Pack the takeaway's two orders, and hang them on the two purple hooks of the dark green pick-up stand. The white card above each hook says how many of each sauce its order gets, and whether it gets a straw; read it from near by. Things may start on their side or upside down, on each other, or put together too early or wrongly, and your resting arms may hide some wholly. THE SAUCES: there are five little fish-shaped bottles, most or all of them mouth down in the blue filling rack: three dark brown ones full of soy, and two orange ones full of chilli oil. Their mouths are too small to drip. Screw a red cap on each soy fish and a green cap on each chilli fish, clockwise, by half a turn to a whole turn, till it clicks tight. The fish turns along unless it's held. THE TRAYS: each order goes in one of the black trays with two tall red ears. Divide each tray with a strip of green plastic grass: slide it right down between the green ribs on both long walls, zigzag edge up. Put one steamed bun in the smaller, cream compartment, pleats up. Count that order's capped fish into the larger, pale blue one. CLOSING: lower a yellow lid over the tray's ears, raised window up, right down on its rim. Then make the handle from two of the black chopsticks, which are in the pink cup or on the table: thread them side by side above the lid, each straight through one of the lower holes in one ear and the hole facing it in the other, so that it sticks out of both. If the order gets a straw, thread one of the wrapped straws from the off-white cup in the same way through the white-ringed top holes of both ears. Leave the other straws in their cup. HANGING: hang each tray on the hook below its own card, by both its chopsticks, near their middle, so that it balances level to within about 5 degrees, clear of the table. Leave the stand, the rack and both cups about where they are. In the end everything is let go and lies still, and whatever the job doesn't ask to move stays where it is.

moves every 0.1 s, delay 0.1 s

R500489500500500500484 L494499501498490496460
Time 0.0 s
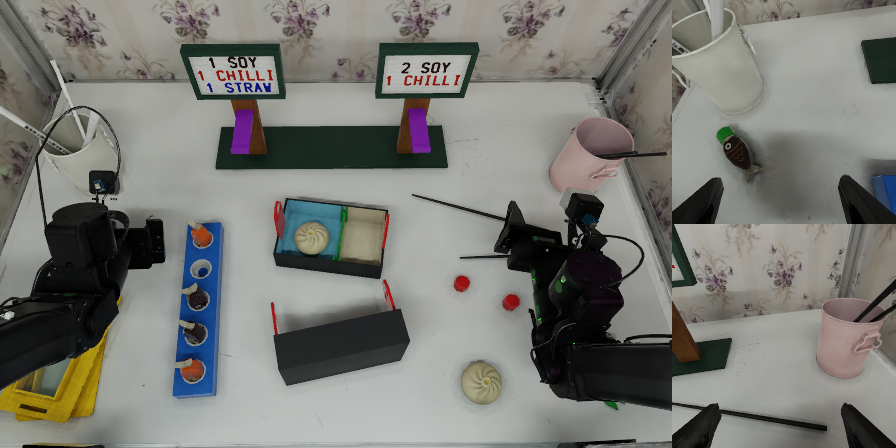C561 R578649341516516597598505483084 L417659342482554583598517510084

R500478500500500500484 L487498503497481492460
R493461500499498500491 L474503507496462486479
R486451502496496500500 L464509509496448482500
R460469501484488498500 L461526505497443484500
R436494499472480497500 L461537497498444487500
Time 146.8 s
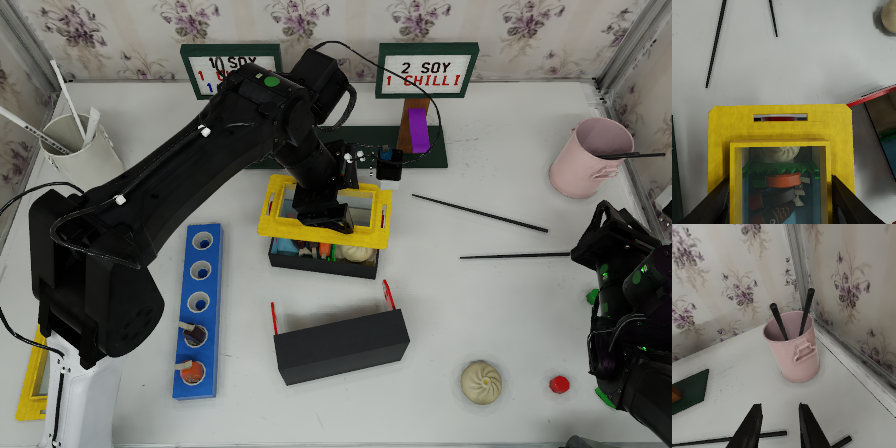C561 R598639335528519594591527467024 L506645337549587490485497401066

L500496501
L500496501
L500497501
L500497501
L500498502
L500500503501501499500
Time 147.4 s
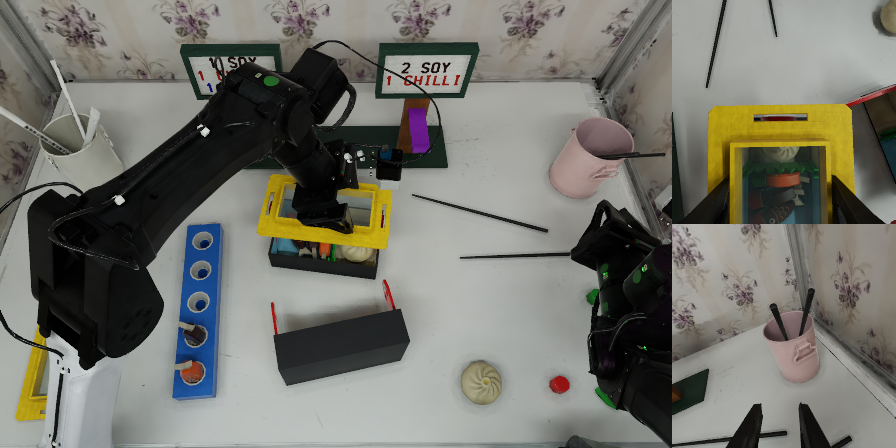C561 R598639335528519594591527467024 L506645337549587490485498401066

L499502503
L499504504
L500505504502501499500
L500508503
L501511503
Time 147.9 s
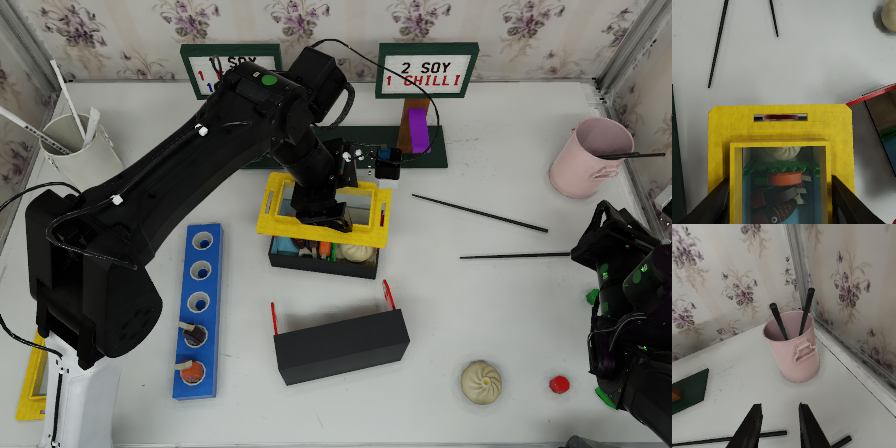C561 R598639335528519594591527467024 L506645338549587491484499401066

L501510503
L501508503
L501506503
L501505502
L501503502
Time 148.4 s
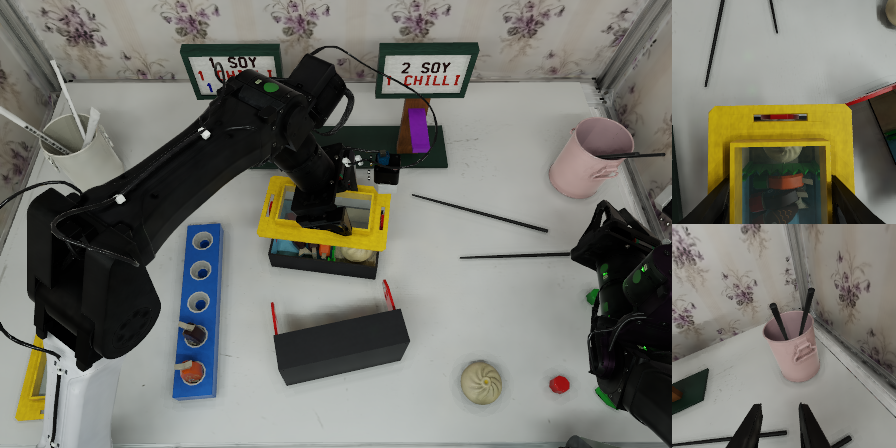C561 R598639335528519594591527467024 L506647338549587491484499401066

L500503502
L500503501
L500503501
L500502501
hold
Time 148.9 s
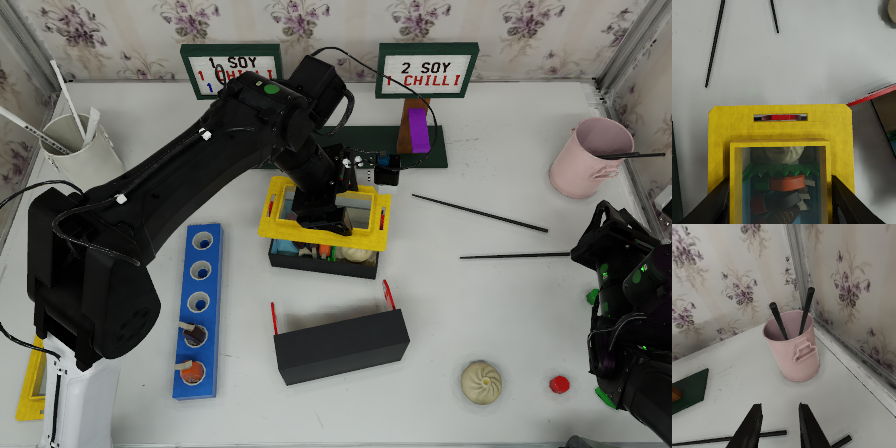C561 R598639335528519594591527467024 L506648338550586492484500401066

hold
hold
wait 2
L500506500
L500511500
L500521500
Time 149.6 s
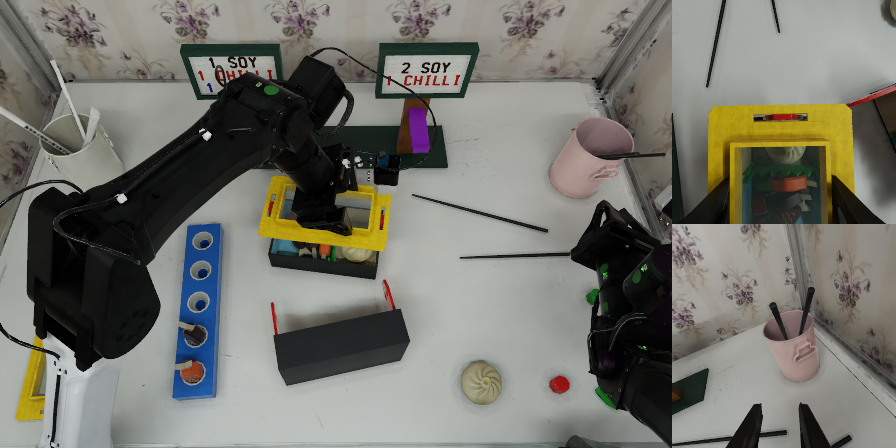C561 R598639335528519594591527467024 L506650338550586491484499401066

L501524501
L501522502
L502518504501500499500
L502515504
L502514504
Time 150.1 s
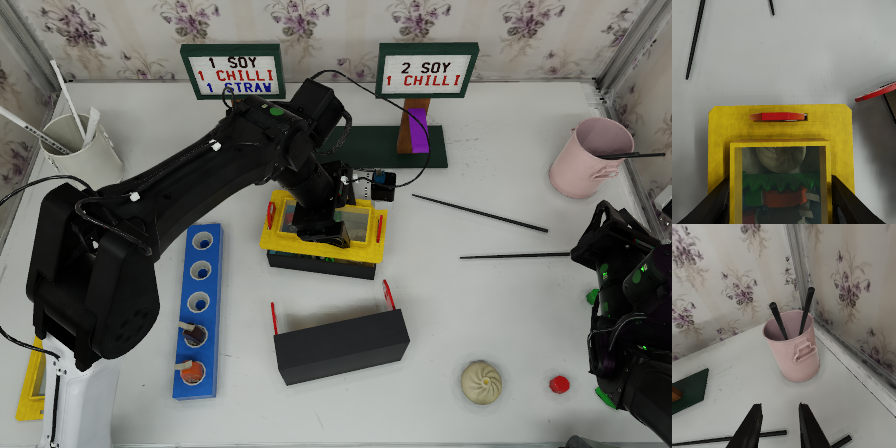C561 R598639335528519594591527467024 L505658337549586491484499401066

L502514503
L502515502
L502514502
L502514501
L502516501
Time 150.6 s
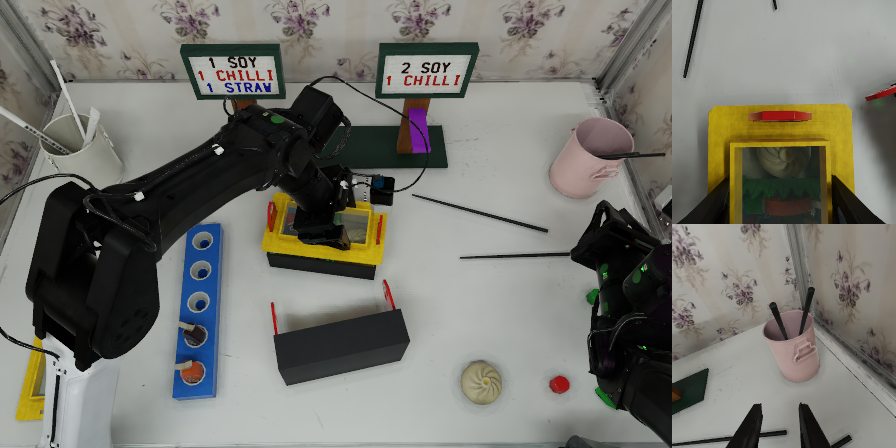C561 R598639335528519594591527467024 L505660338550586492484500401066

L501516501
L501514501
L501512501
L501511501
L501511501
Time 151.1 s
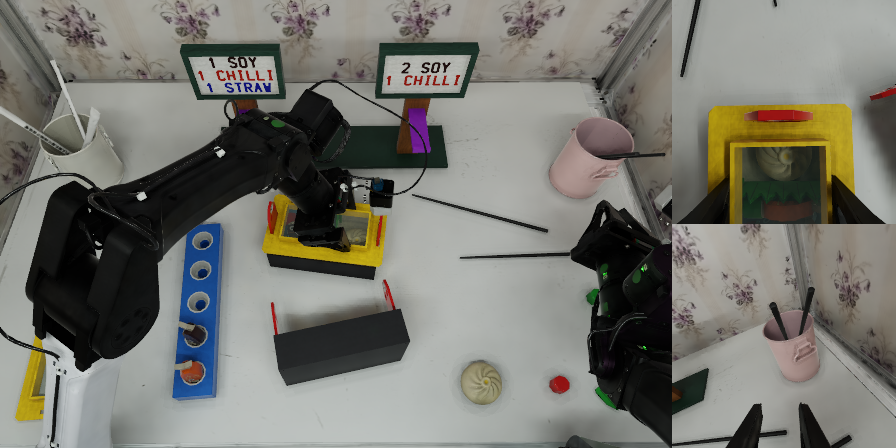C561 R598639335528519594591527467024 L505661338550586492484500401066

L501511501
L501511501
L501510500
L500507500
L500504500
L500504500
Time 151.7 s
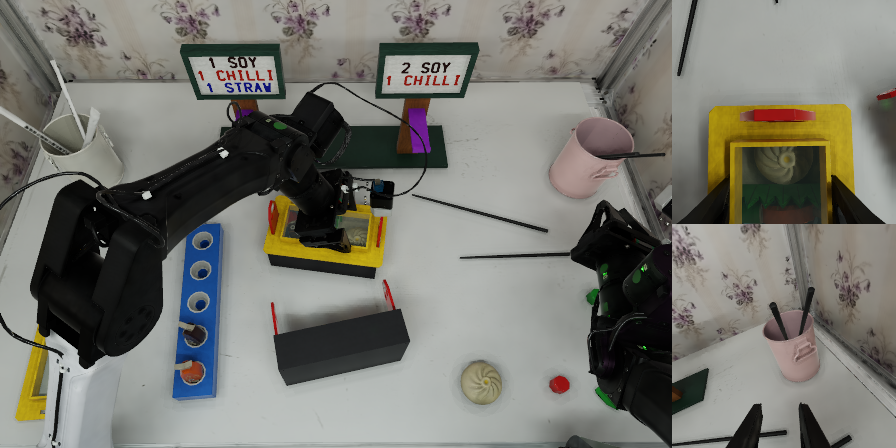C561 R598639335528519594591527467024 L506663338550586491484500401066

L500503500
L500503500
L500502500
L500502500
L500502500
L500502500
hold
L500502500
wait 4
L500502500500499501515
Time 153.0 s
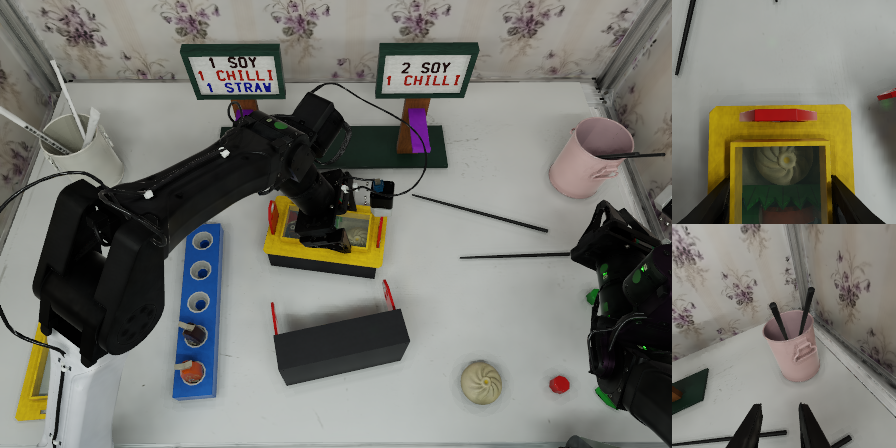C561 R598639335528519594591527467024 L506663338550586491484499401066

L500502500500499501515
L499502499499499501511
L497502496
L497502496
L497502496
R510498507500501499500 L495493497
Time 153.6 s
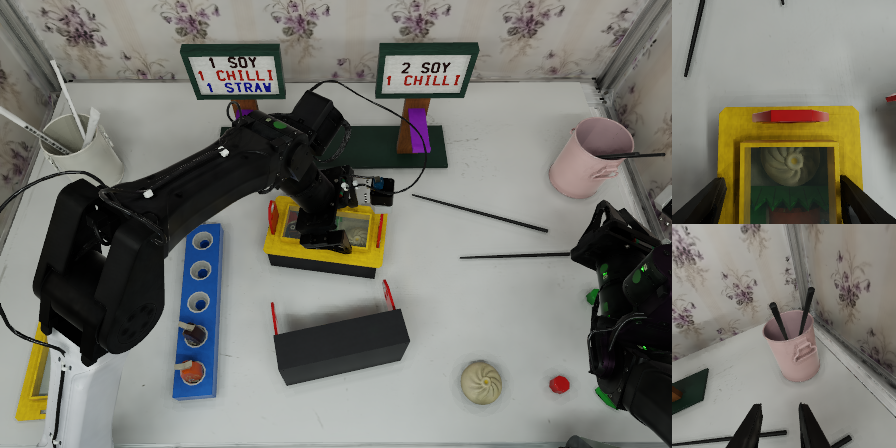C561 R598639335528519594591527467024 L506663340551585493485501401080

R519497515 L493484498
R527495522501501498500 L488466498498498501500
R528492523502500496500 L485447500498497500500
R516491516503499496500 L480437507493483498500
R506491508503498497500 L475435512488469498500
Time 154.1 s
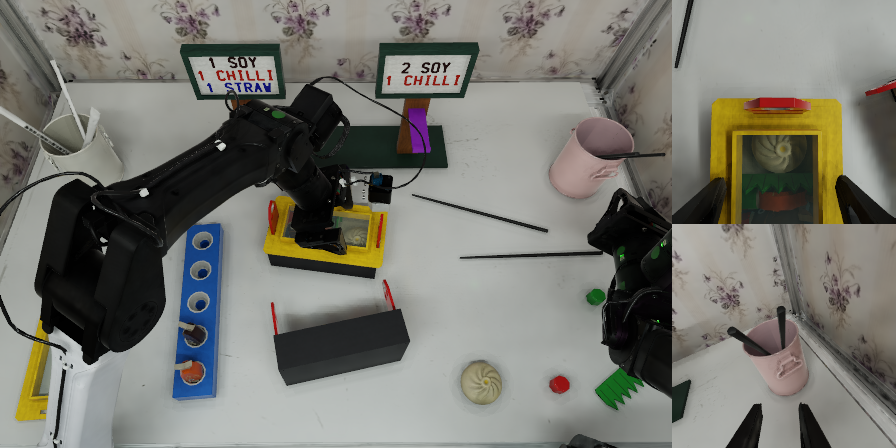C561 R608640342532521592589526463024 L503657339548587490488495401080

R499493502502498497500 L471450512480456498500
R499495501502498498500 L471459511476449498500
R499496501 L473466512475445497500
R499496501 L475467515476443496500
R500497500 L481468514481451495500
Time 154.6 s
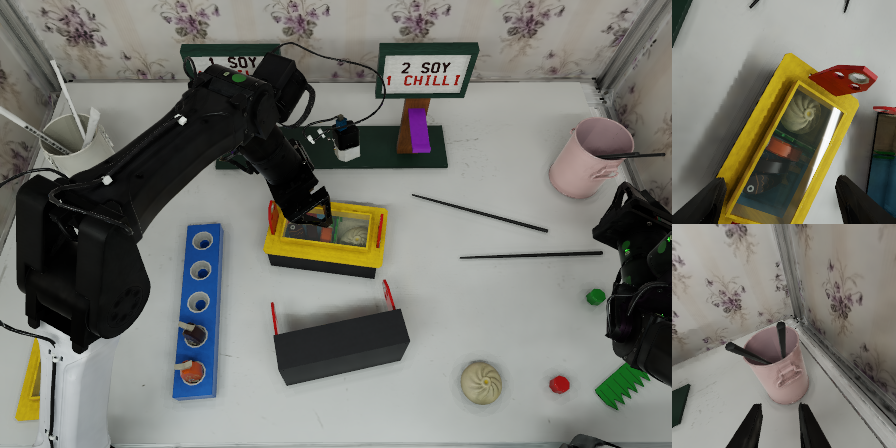C561 R607638343530519594590526466024 L492653346548587492547467418080

L485470512486459495500
L493469507493474494500
L499470503498485494500
L502470501502493494500
L502470500504496494500
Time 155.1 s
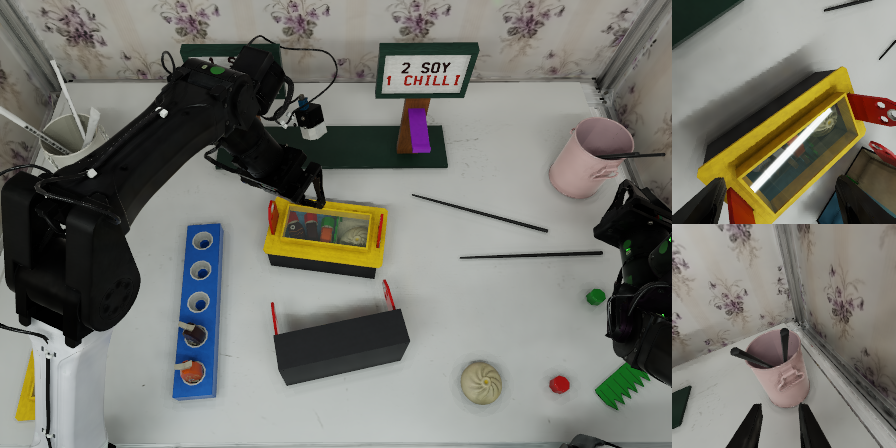C561 R607638343530518594591525467024 L488653349548587495571457444080

L502470500505498494500
L502469501505499494500
L502468503507499495500
L501473503506500496500
L501482503505500497500
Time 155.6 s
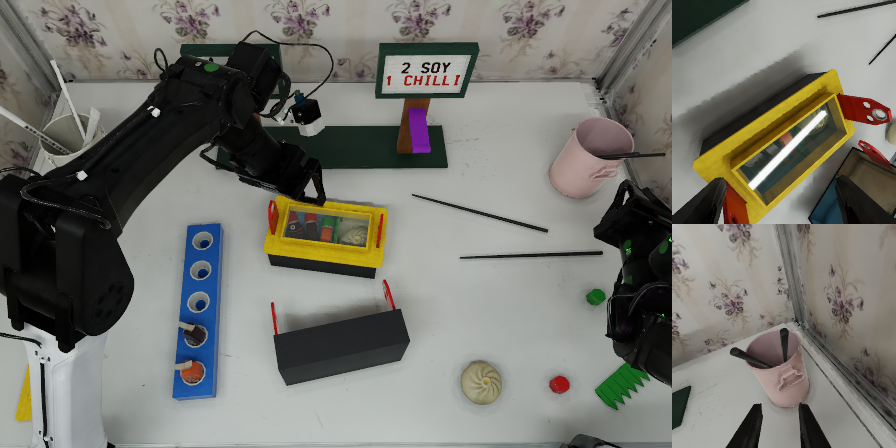C561 R607638343530518594591525467024 L488647348552586497571456445080

L501492503
L501500503
L500502502
L500503502
L500503502
L500503502
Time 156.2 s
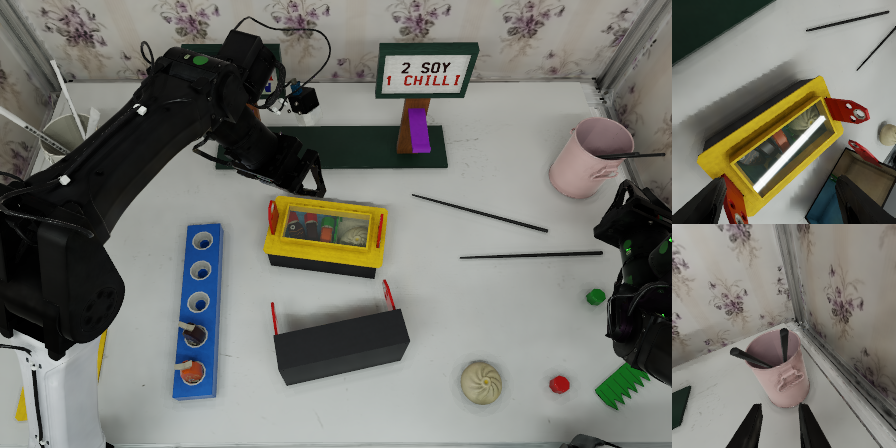C561 R607638343530518594591525467024 L488644348553585499570456444080

L500502501
L500503501
L500503501
L500504500
L500504500
L499504500
L499504500
R503497505 L499504500
R506493510 L499504500
R510488518 L500504500
R512482525 L500503500
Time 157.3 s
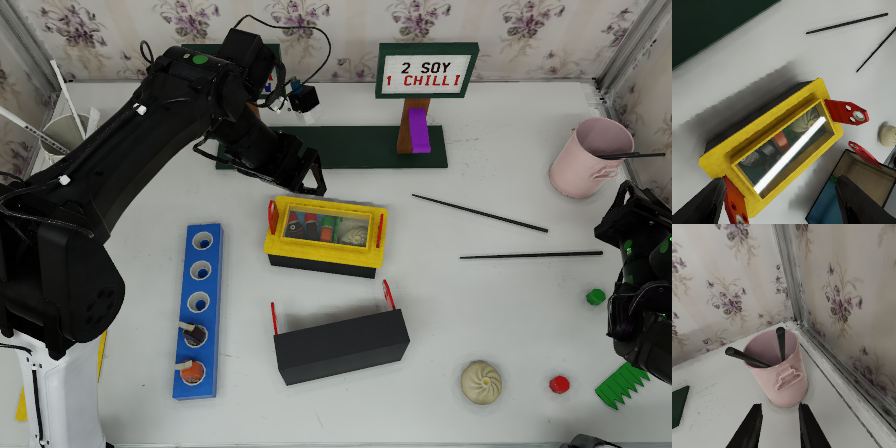C561 R609637344530518593590525466024 L488644349553585500570456444080

R512480526
R511483524
R508489519
R506493514
R502497509
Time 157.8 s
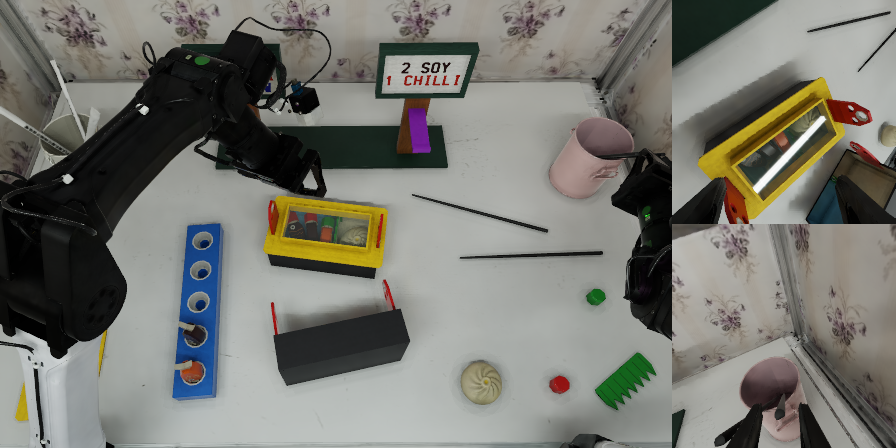C561 R613631352531517594591525466024 L488645349553585499570456444080

R501498506
R501498505
R500498505
R500497505
R500497504
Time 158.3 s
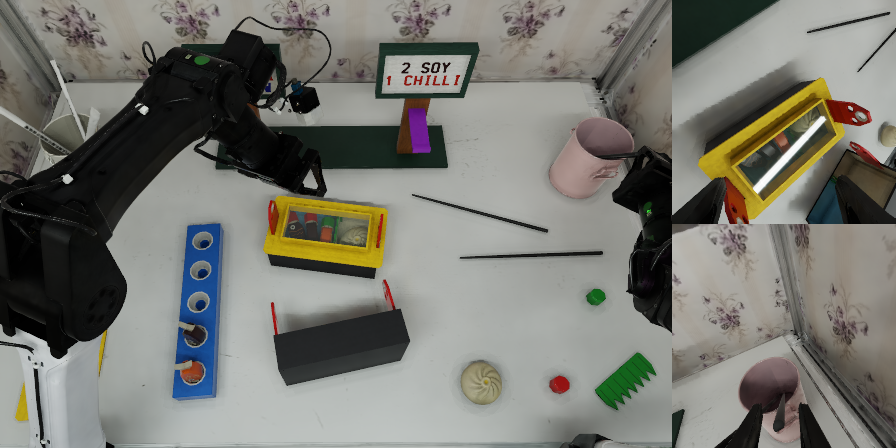C561 R614631353530518594590526466024 L488645349553585499570456444080

R500498502
hold
hold
hold
hold
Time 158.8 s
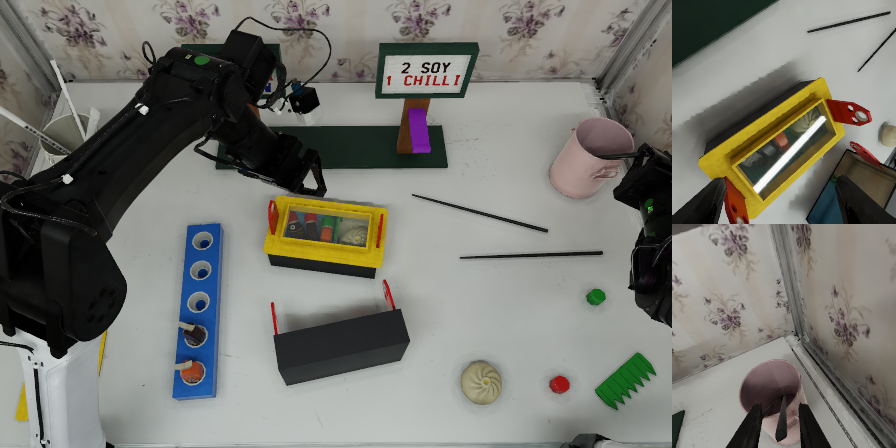C561 R614631354530519594591525466024 L488645349553585499570456444080

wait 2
R500499500500501500475
R500499500500501500475
R500499500500501500491
R501500499500501500495
R501500499500501500495
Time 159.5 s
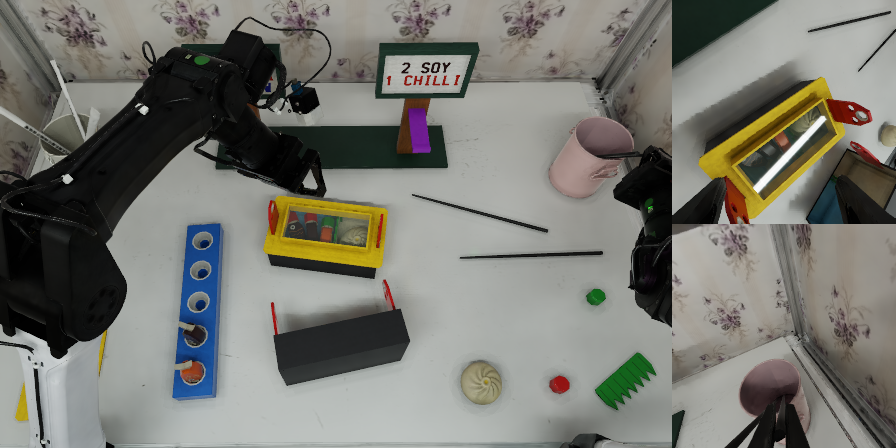C561 R614631354530519594591525466005 L488645349553585499570456444080

R501499499500501500495
R501489495
R501479491
R500459483
R500442477
R500434472
R498438471
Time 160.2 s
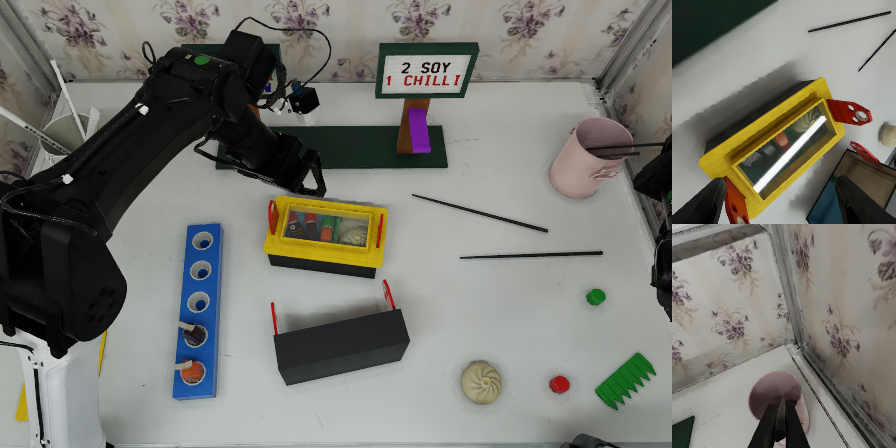C561 R615612348532514594590525465005 L488645349553585499570456444080

R487455470493495508495
R478469470489491515495
R458485467484485530495
R442495465481480543495
R434513466478479552495
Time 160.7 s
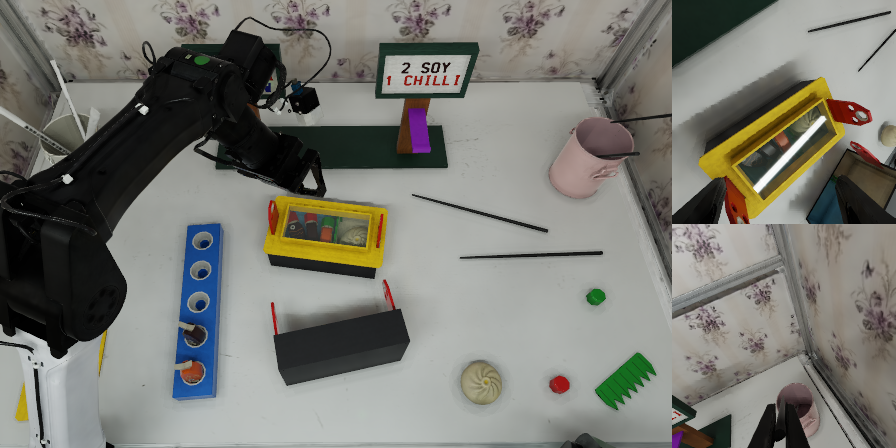C561 R607589338520522595588538473005 L488645349553585499570456444080

R433526467475480557495
R442548473474483556495
R451559478475486554495
R465575488477489549495
R475588495480490546495
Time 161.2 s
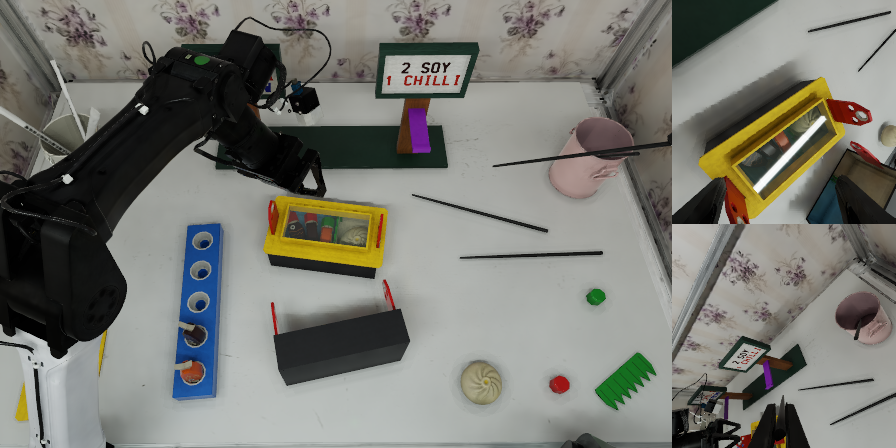C561 R589601330482546587557577472005 L488645349553585499570456444080

R481591500483492543495
R485584504488493540495
R487574507492494538495
R489571509495495537495
R487561509497496532495
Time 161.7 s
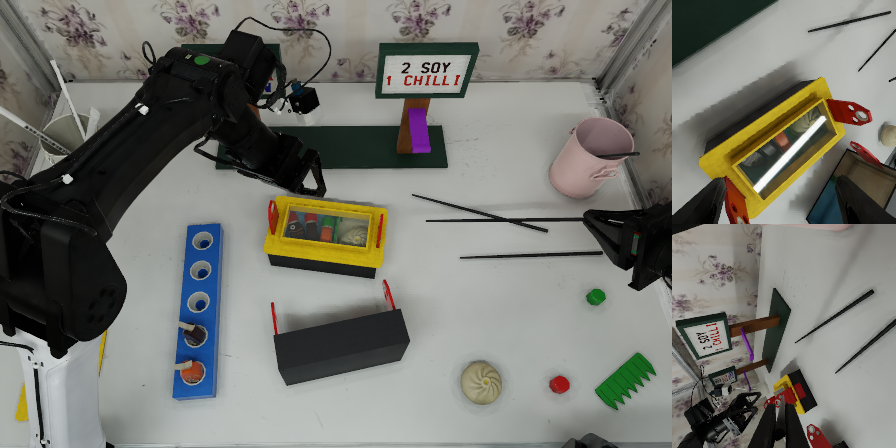C561 R586642330452550572513586450005 L488645349553585499570456444080

R485550508499496528495
R484523508504497518495
R484506506507497510495
R487494503507498505495
R488493501505497504495
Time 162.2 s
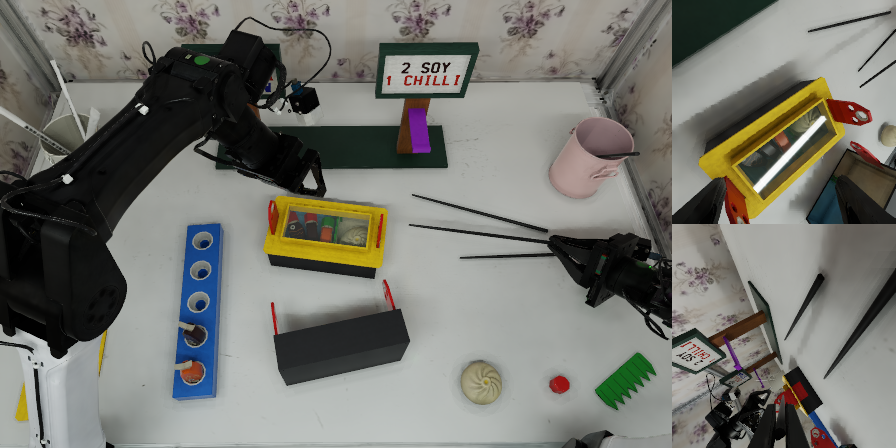C561 R583657332443540572494585448005 L488645349553585499570456444080

R490495499503497504495
R490497496502497504495
R490498495501497504495
R489499494501497504495
R491499495500497503495
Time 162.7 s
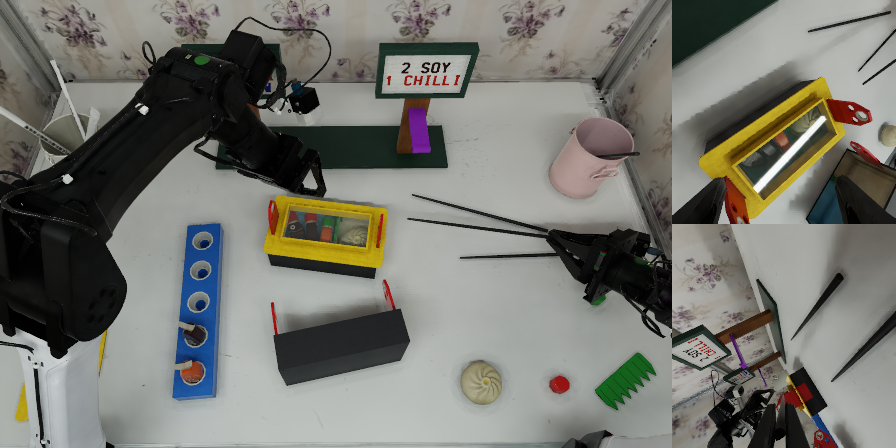C561 R582656333442538572493586449005 L488645349553585499570456444080

R494498497
R498498499
hold
hold
hold
